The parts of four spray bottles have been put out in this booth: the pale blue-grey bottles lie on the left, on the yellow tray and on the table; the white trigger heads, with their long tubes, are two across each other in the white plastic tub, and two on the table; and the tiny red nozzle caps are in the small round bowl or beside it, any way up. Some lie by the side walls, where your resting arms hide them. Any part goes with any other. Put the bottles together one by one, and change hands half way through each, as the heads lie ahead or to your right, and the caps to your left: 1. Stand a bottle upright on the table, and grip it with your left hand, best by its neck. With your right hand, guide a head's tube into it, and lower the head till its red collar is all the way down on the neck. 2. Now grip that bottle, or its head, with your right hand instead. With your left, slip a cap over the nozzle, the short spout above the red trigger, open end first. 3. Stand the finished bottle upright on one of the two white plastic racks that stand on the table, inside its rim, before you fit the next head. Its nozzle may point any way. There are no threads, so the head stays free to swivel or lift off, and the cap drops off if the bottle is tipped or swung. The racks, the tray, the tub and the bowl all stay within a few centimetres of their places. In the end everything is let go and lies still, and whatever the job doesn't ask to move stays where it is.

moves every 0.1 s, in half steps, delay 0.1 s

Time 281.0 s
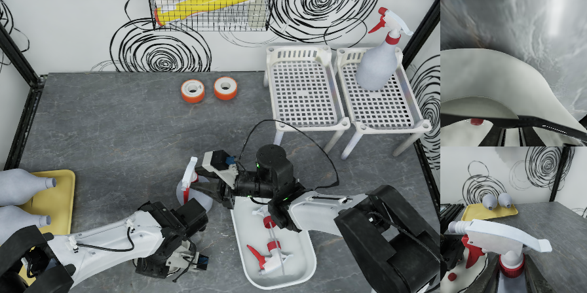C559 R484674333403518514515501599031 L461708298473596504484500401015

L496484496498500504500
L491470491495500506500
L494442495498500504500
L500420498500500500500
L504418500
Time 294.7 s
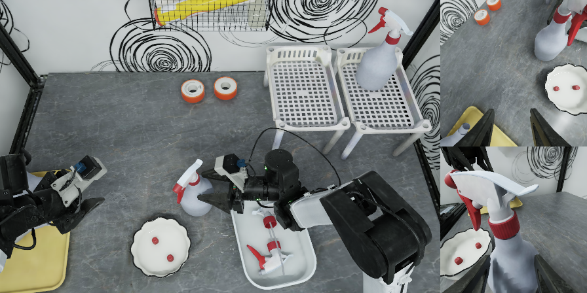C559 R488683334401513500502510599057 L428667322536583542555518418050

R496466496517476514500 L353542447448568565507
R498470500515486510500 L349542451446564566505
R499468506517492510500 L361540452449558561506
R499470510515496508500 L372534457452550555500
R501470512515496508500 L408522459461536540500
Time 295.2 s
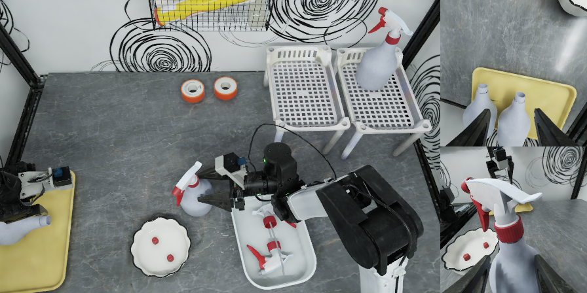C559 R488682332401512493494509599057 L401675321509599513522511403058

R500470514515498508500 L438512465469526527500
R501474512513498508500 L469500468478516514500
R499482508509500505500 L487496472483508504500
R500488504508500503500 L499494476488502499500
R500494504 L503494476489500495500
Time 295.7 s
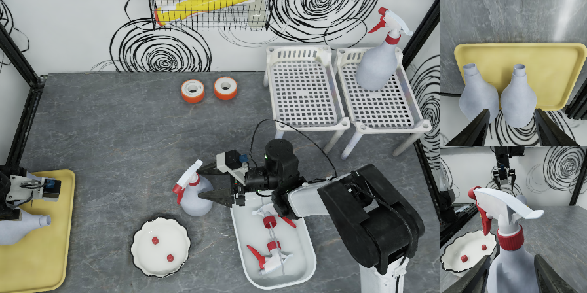C559 R488679333401509493493504600057 L392677319495600504510504401058

R500496502 L506494479491500493500
R500496502 L506494479491498493500
L508498481491498493500
L508500485493500493500
L507500491494500495500
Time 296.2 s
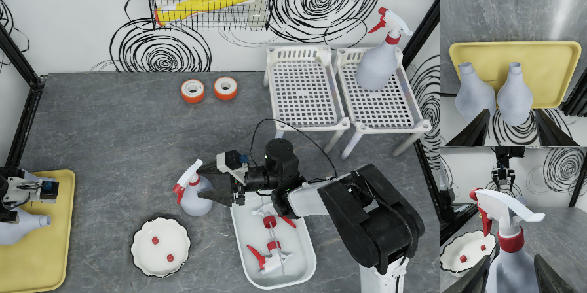C559 R488679333401509493493503600057 L392677317497600500510500401058

L506500497
L504500500
L504500502
L504500502
L504500502
hold
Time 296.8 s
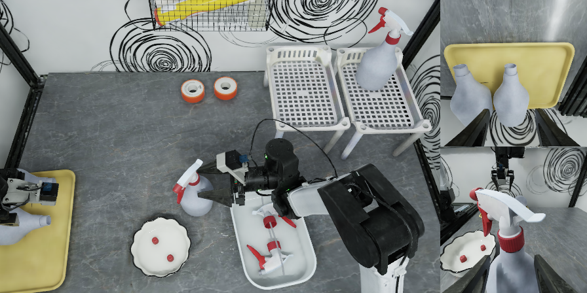C559 R488679333401509493493503600057 L392677316498600499510499401058

hold
R496498502 L497514508504500500500
R490500501 L492526515508500503500
R478500498 L492556515506500503500
R466502494 L495582511
R467506492498498500496 L495594507
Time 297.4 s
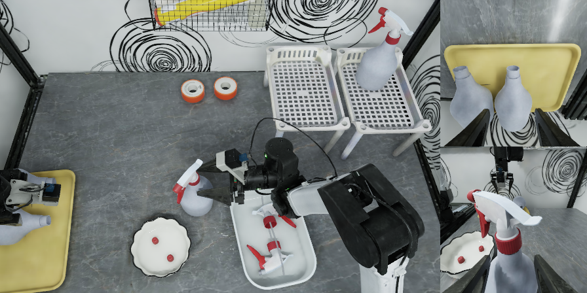C559 R486678334401508494494501600057 L393683317498600499510499401058

R471510491 L495592507504500500500
R482514496 L493574511506500503494
R490518497492500499500 L491560511506500503494
R492520497492500497500 L491542511506500503494
R493520495492500497500 L493532507
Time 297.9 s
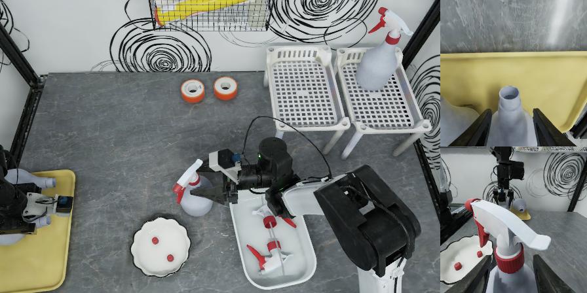C559 R484677334401508493493500600055 L393697317499600498511498401052

R493520495494500497494 L496520504
R493520495494500497494 L498514502
R493518495494498499488 L498510500
R496512498496500500488 L498510498
R498504500498500500488 L498510496
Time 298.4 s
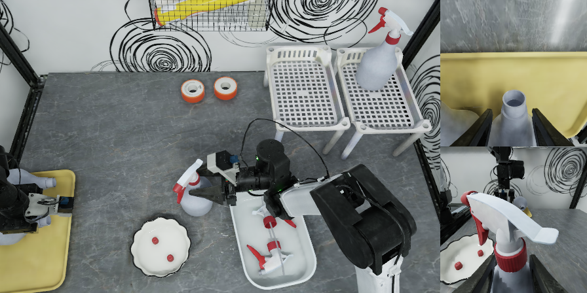C559 R483680333401509493493503600041 L392698317498600500511500401051

R500498498500500500488 L498510496
R500498498500500500494 L498508496
R500498498500500500488 L500504500
R500500498500500500494
R500500498500500500494
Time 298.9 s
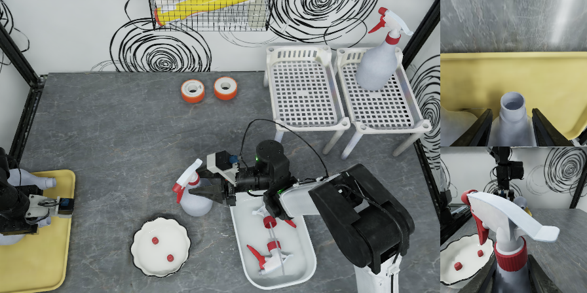C559 R483679333401508493493502600038 L392699317498600500511500401051

R500500498500500500494 L500502498498500500494
R500500498500500500504 L500502498498500500494
L500500498498500500488
L500498498500500500488
L500498500500500500488
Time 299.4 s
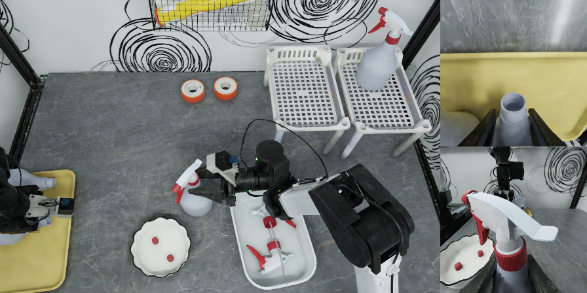C559 R482679333401508493493502600037 L392699317498600500511500401036

L500498500500500500488
L500498498500500500488
L500498498500500500488
L500498500500500500504
hold
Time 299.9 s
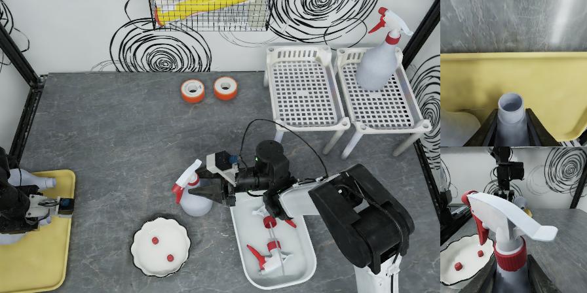C559 R482679333401508493493502600037 L392699317498600500511500401035

R502496500498500498500
R502492500496500498500
R507470509494504497500
R512448517494508497500
R526418539496516498500 L503490494496500500500
R538394559498524498500 L505482489494500497500
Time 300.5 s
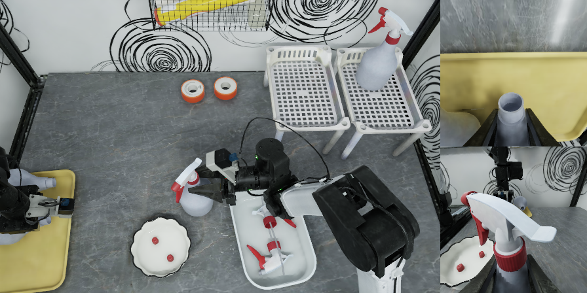C559 R483676333401510494495505600037 L392699317498600499511500401035

R556380589500534500500 L505454489
R564372608500540500500 L502428496
R568376610500542500500 L497410506504500502500
R566382606498542498500 L497404508506500503500
R567384602496540498500 L500424502
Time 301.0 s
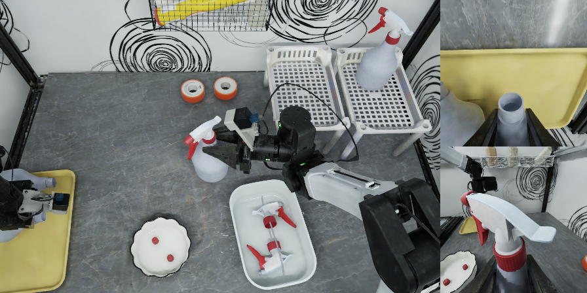C559 R494654352402510518519504598037 L392689317499600499511499401035

R569382602496542498500 L500444498502500502500
R573378603498542500500 L503468494
R573374599500542500500 L503478494
R580378596502544500500 L500480500
R588384592504546502500 L498482504
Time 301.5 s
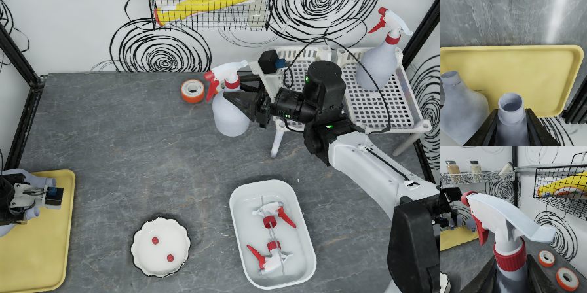C559 R506633372410510542543503590036 L392684316500600497510497401035

R609418583504552502500 L497482506506500503500
R628448575502558502500 L495482506506500503500
R646480565500562500500 L497484506
R657488554502566500500 L498490504
R660494544504566500500 L500496502
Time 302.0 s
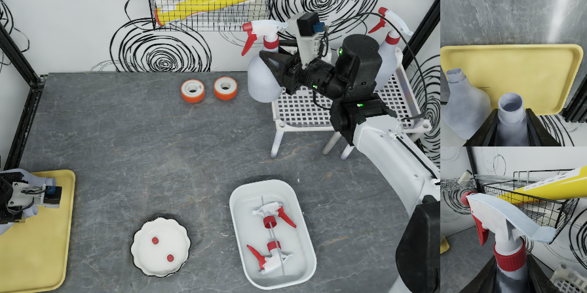C559 R530629388430512571571503570036 L392682317498600499511500401035

R660492542508564501500
R643488550512558501500
R627486555514552500500
R582488574516540500500
R544508594512528499500
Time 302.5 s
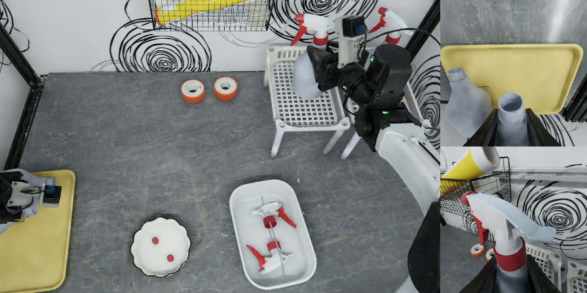C559 R555634396459514590591503541036 L392682317498600499511500401035

R512520606512516501500
R494518604514510502500
R485512577516504502500
R484508555518502502500
R493506529518502502500
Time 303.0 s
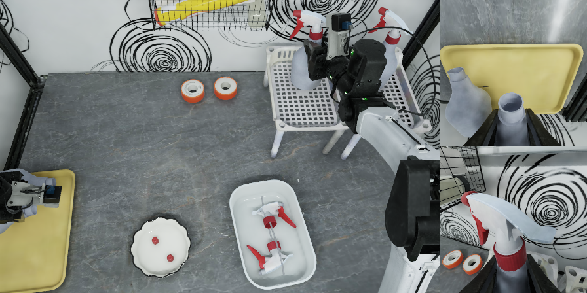C559 R554649413465516592594503535036 L392682317498600499510500401035

R500502520518502502500
R505502513514502502500
R503512508510502501500
R503512506506502501500
R503512506
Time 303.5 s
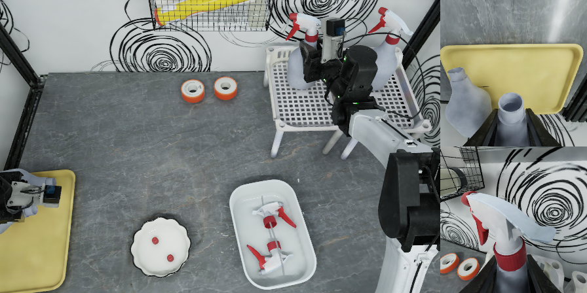C559 R554650415465511593594502535036 L392682317498600499510500401035

R503512506
R503512506
R503510506
R503510506
R502510504
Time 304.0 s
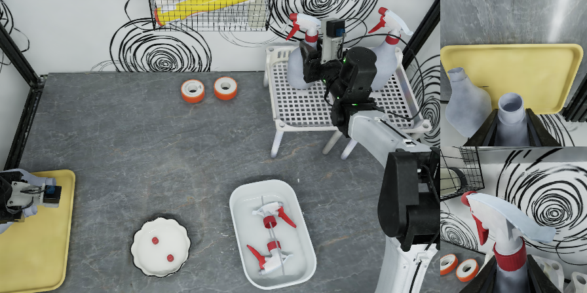C559 R554650415466509593594501534036 L392682317498600499510500401035

R502510504
R502510502
R502510502
R502508500
R502508500
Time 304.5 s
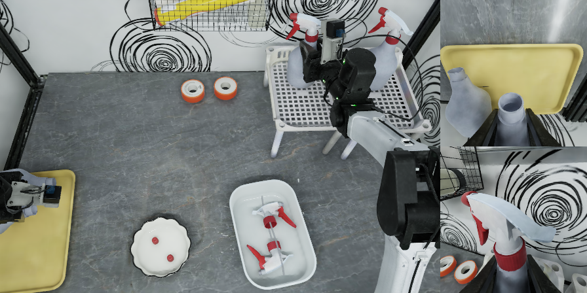C559 R554651416466509594594501534036 L392682317499600499510500401035

R502508500
R500508500
R500508500
R502508500
R502508500
R500508500
R502508500
R502508500
R500508500
R500506500
R500508500
R500506500
R500506500
R500506500
R500506500
R500502500 L513498512506494497500
R500500500 L526494523515488494500
R500500500498500500540 L556482541530480485500
R500500500498500500540 L584470556543474477500
R500494500500498500537 L617456568554472466500
R498470500508498501515 L638444578561470455500
R498448498516498502508 L649440585561472442500
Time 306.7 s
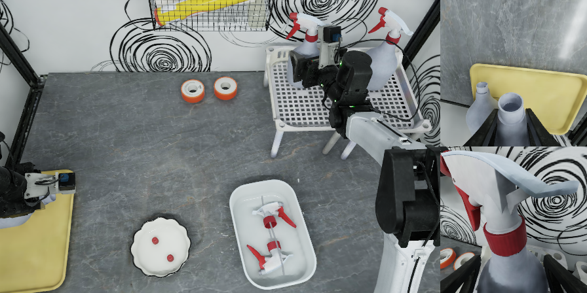C559 R554658416467517593594504533088 L408677326510597522522519404035

R496444500518498500500 L653438590560474434500
R498432498516498500500 L655434590553482425500
R498424496516498500500 L659428590549490419500
R501426490514498502500 L663426575544500410500
R504424484514500502500 L665426557539510404500
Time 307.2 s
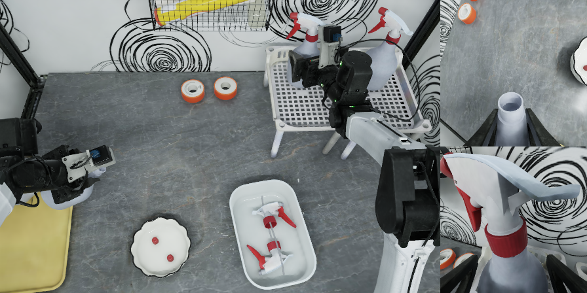C559 R554656416467515593594503533089 L440669340548573548541529414035

R508420469514498502500 L668436525529524401500
R509424453512498499500 L671440503524536398500
R518436432508496499500 L673454483513550403500
R525440420508498501500 L670468471502560408500
R534458411504498500500 L652470469499564423500
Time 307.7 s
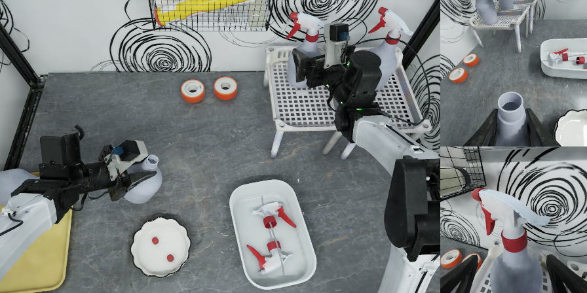C559 R556649407466514593594503534089 L470670339586538535535509407035

R535472405500500500500 L632470469499562436500
R522496398484500496494 L593472474505548452500
R508514392468500494494 L565478481510538465500
R482524377447500490488 L533484490515522476500
R467538361427500488488 L517494494514514483500
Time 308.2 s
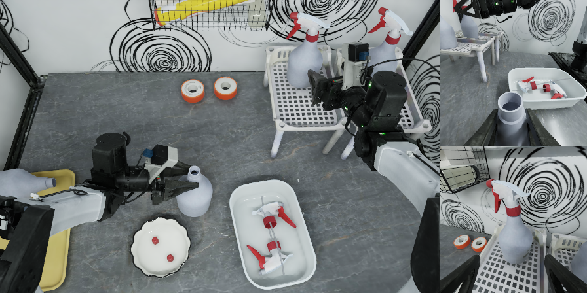C559 R560648386469529590595506531077 L489675335599513507508494400035

R451552344411502484488 L509496495513508489500
R445564331400502481488 L505500493511506493500
R447572327396504480488 L503496490511504495500
R454578324394506480488 L503494490509504495500
R462600321396508480488 L503494490506504497500
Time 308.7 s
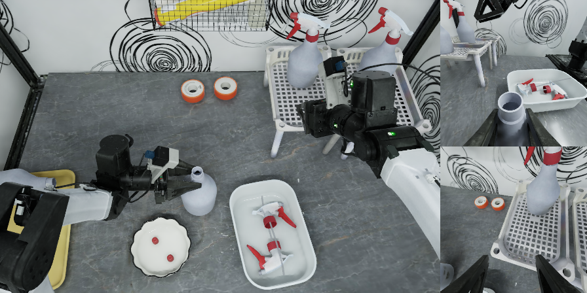C559 R547653362470569566595512530057 L489675336599511506506497400035

R466612323398510478488 L503496490504504496500
R469626331398510478489 L503496490504502496500
R468626339400510479494 L503496490
R472608354412508480500 L503498490
R475590366424508481500 L501498492
